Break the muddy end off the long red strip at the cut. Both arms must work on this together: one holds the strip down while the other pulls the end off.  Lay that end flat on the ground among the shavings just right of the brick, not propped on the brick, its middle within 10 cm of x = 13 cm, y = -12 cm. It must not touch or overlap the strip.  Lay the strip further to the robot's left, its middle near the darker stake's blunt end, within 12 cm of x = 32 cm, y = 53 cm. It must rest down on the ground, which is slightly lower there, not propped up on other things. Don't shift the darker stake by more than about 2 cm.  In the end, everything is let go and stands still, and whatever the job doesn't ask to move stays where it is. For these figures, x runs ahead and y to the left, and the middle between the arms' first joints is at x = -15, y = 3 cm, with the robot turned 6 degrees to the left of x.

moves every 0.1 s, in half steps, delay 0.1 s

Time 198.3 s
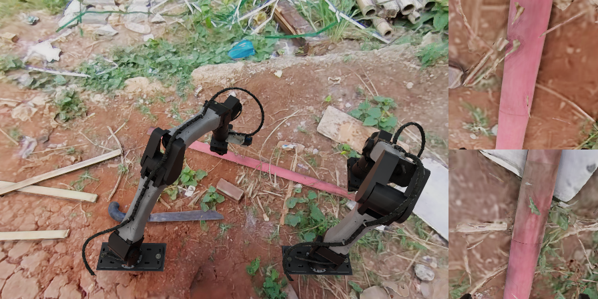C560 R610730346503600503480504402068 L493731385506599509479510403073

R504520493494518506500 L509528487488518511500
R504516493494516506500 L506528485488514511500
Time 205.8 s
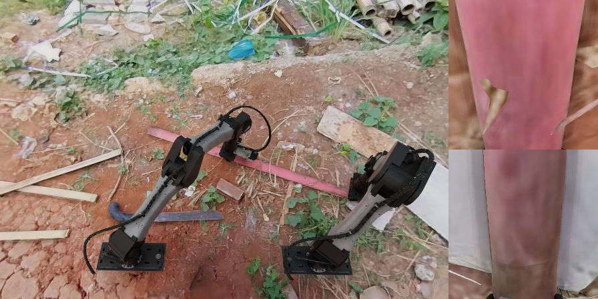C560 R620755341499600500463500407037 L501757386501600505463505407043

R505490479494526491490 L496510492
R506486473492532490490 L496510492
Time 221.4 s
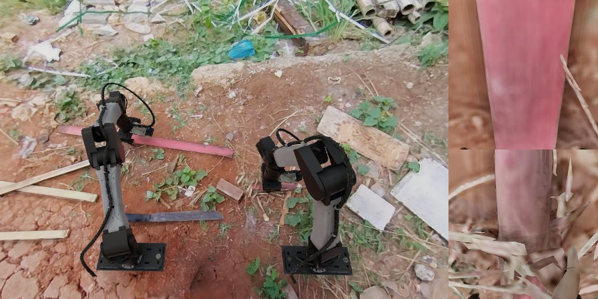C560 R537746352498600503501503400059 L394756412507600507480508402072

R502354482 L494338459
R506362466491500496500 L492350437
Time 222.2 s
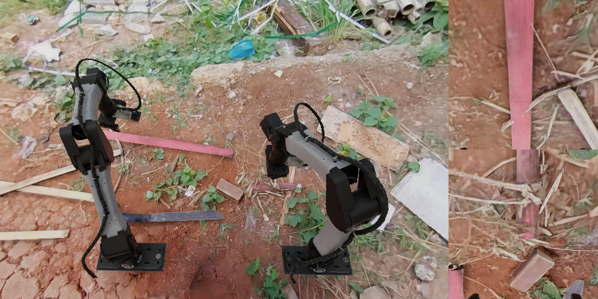C560 R537714350497600504501504400059 L392719405506599511480512403072

R499498494 L503520485491502499500
R499498494 L502520487491502499500
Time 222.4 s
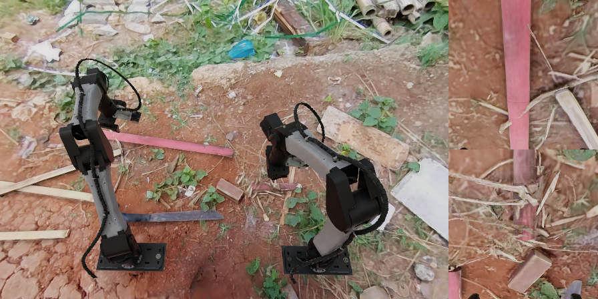C560 R537714350497600503501503400059 L392719405506599510480511403072

R499498494 L502520487491502499500
R498498496 L502520487491502499500
R498498496 L502520487491500499500
R498498496 L502520487491500499500
R498498496 L501520488492500497500
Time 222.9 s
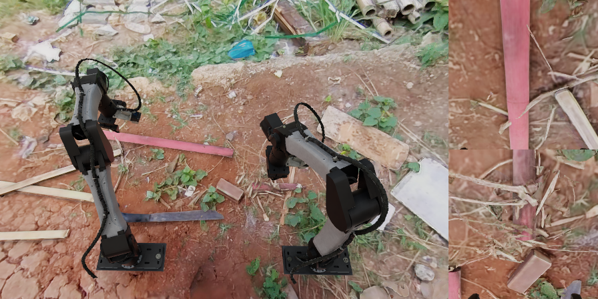C560 R537714350498600503501503400059 L392719404506599510480511403072

R498498496 L502520489492500497500
R498498496 L502520489492500497500
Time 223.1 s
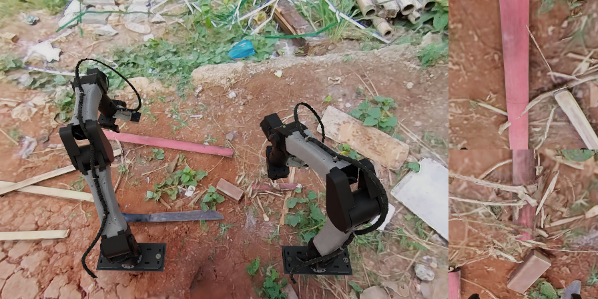C560 R537714350498600503501503400059 L392719404506599510480511403072

L502520489494500498500
L501520491494500498500
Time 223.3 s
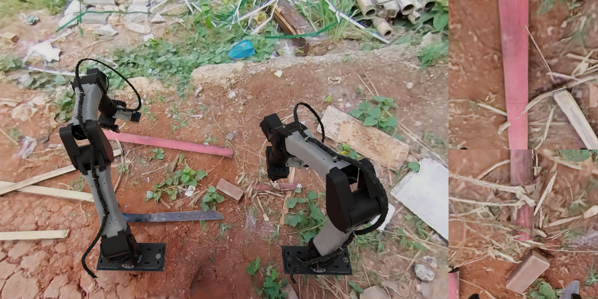C560 R537714349498600502501502400059 L392719404506599510480511403072

L501520491494500498500
L502516494
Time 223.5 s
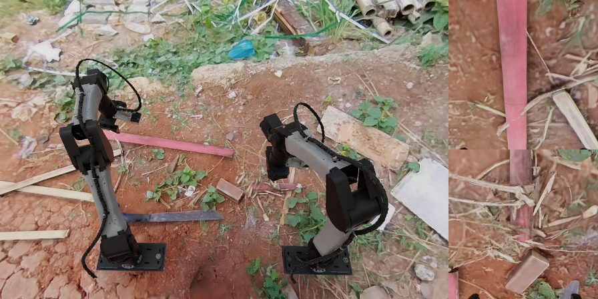C560 R537714349498600502501502400059 L392720404507599509480510403072

L502516494
L502516494
L500516493
L500516493
L502516494
L502516494
L502516494
L500516493
L502516494
L502516494
L502516494
L502516494
L500516493
L502516494
L501514496
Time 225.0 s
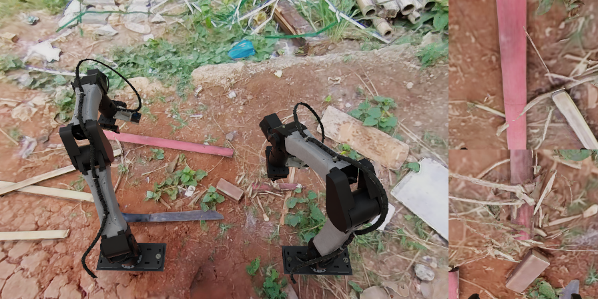C560 R537714349498600502501502400059 L392720404507599509480510403072

L501512496
L501512496
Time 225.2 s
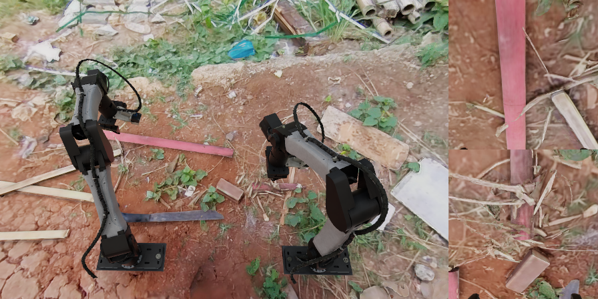C560 R537714349498600502501502400059 L392720403507599509480510402072

L501512496
L501512496
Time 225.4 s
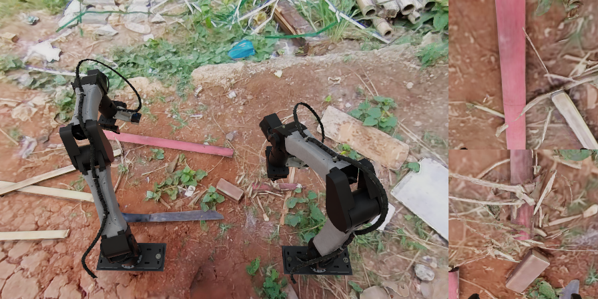C560 R537714349498600502501502400059 L392720403507599509480510402072

done
